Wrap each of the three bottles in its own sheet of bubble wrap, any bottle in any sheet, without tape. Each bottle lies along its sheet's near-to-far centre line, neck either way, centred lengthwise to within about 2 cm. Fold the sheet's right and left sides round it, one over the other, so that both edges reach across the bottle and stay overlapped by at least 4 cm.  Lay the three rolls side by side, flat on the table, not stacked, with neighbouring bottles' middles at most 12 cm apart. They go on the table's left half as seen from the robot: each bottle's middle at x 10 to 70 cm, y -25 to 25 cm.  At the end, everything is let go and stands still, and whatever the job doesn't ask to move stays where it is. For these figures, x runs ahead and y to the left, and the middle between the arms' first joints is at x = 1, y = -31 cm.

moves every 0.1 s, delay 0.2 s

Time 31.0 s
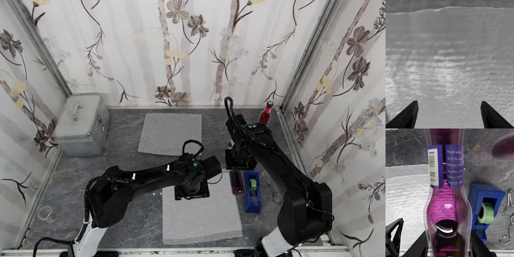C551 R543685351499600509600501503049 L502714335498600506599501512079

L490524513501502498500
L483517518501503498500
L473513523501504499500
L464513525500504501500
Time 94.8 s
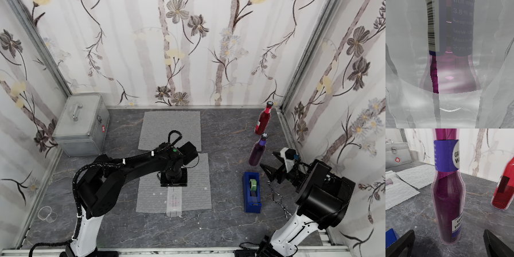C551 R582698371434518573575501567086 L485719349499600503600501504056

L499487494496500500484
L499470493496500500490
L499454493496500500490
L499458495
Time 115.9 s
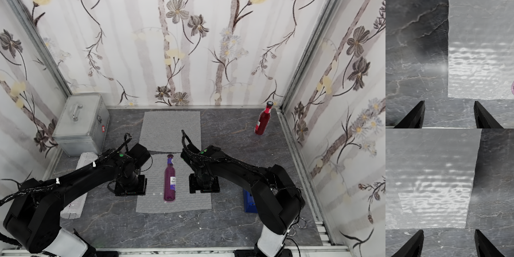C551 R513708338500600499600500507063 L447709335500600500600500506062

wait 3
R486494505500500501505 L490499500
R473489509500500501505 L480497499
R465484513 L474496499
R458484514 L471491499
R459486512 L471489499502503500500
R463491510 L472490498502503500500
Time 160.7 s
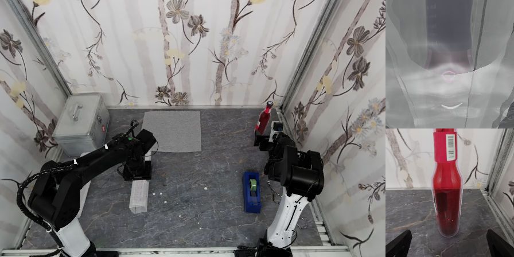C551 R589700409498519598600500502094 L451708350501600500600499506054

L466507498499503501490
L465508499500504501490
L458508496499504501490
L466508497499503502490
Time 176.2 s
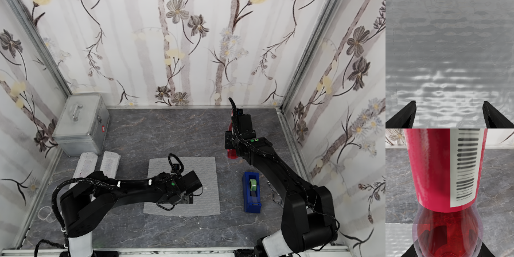C551 R544680385498571570600500504049 L488722341501593536600498503084

R464512472484502500490 L492477490491500502500
R468509472484504499490 L492470496494500501500
R473506473485506498490 L490467498495501501500
R475507471484506498490 L477471499495501501492
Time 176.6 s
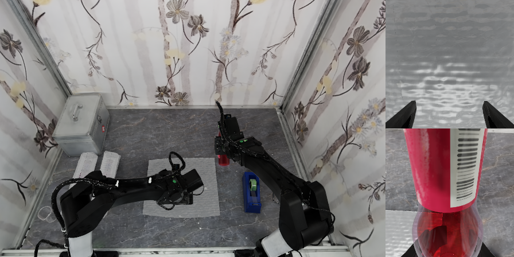C551 R533685379494579561600501508049 L488719338499596529600500503084

R476510469483506497490 L465475500494501501492
R477511467483506496490 L456481499492502501495
R477512466482506496490 L450487496491503502500
R478512465482506495490 L449491494490504502500
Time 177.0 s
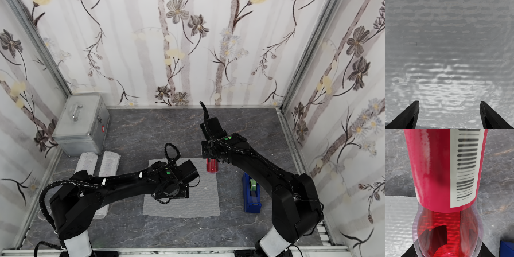C551 R520687372493586550600503508049 L483711340500596527600499505076

R478511465482506495490 L449492493490504502500
R490508471485505495490 L465493492492505501500
R489508469484504495490 L466493491492505501493
R488509467483504495490 L463494491491505500493
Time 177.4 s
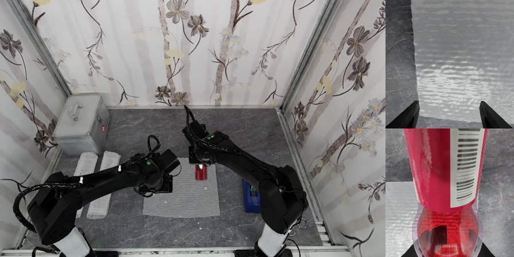C551 R509691366494592539600503507049 L468708342499598521600500507076

R481510464481504495490 L455493491490505500500
R486509467484503495490 L464494492492504500500
R487510464482503495490 L466493491492505500500
R489510462481503494490 L464494490491506500500
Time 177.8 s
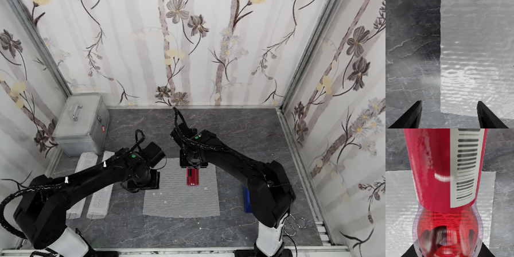C551 R501693361494595530600504506049 L456705343499599515600500507070

R487510462480503493490 L459493490491505500500
R491508464483502493490 L466494490492504500500
R502505469486502493490 L473495488492506500492
R513501475489503492490 L477496488493506499492
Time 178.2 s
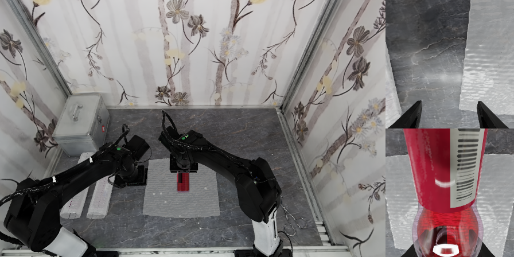C551 R492696355494598519600506505049 L445703345498599510600501508070

R518499480491503492490 L479495489493505499500
R517498483492503492490 L480494490495504499500
R517498484492502492490 L485494490495504499500
R517498484492502492490 L489493492496504498500
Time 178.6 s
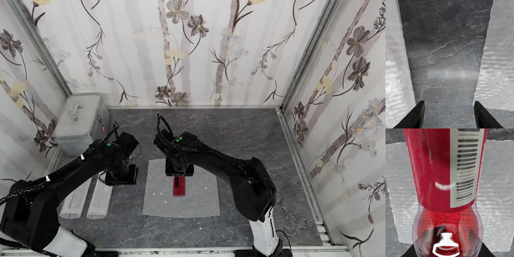C551 R489698352494599515600506505049 L438703344498600505600502506062

R516499484493502493490 L490493492497503498500
R516502485493501493490 L491493494498503498500
R514503486493501494490 L492492495498503498500
R512503489495500495490 L492492495498502498500
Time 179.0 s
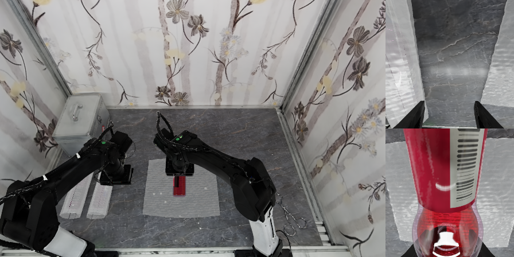C551 R490696352495599514600504503049 L434703343497600502600503504062

R509502492496500496490 L495492495498502497500
R506501495498500497490 L498493494499502497500
R503501497 L500493494499502498500
L501494494499502498500
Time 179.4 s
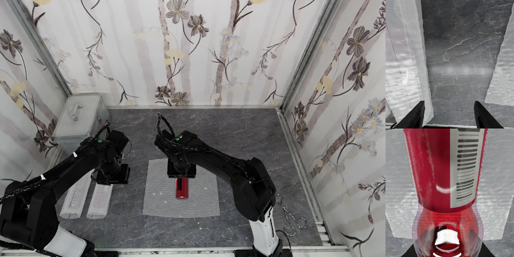C551 R493697349499600510600500503049 L431702344497600501600503504062

L501494494
L501494495
L501494496
L501495497
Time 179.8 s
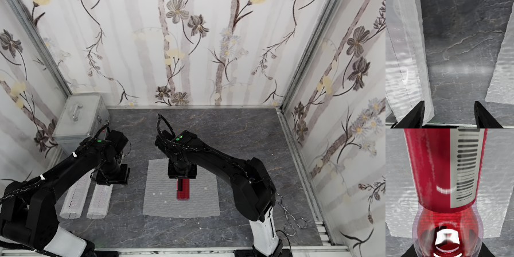C551 R494697348500600509600499502049 L431702343498600500600502503062

L501498499
L500500499
hold
hold
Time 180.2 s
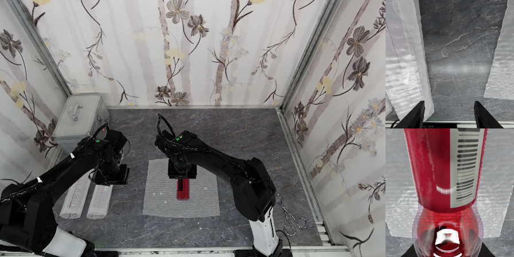C551 R494697348500600509600499502049 L431701342499600500600501502062

hold
R497515500495499500490
R495529500489499500490
R495528500489499500490
R493531499488499502490
R494529500487499503490
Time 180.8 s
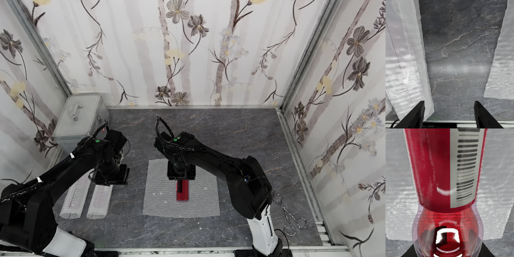C551 R493702348503600504600497503049 L431701342499600500600501502062

R494529502489499504490
R495531501490499503490
R498519499493498503514
R499507497495498503500
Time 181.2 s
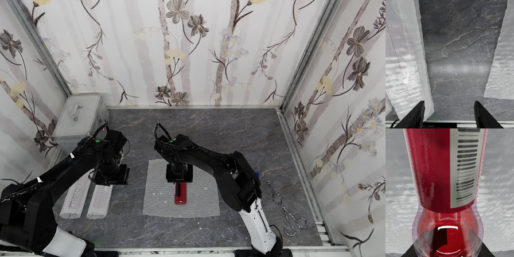C551 R491713349503600494600497502049 L431701342499600500600501502062

R500498496496499503522
R502497496496499502511
R504483493500499501510
R507470490503499501500
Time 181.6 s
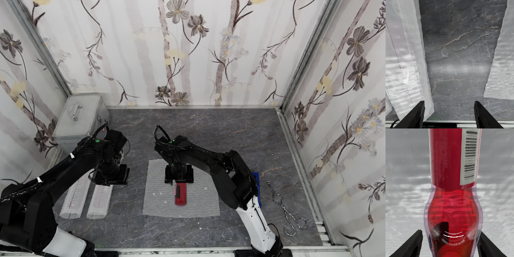C551 R490716350501600492600499503069 L431701342499600500600501502062

R508466488503499500500
R516466487503500500500 L514505501
R524473484502500498500 L529509502
R527484485501500496500 L533511503
